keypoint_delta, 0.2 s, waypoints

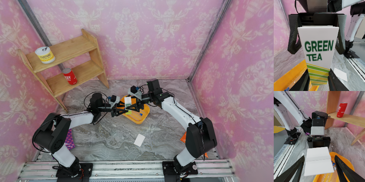R -54 617 420, -94 33 -1, -1 0 100, 75. L -67 675 417, 100 8 2, 2 -1 -100, 39. Camera 870, 0 77 64, 100 0 0

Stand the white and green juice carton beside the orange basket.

R500498500500504496500503505 L500498500499503514500502488
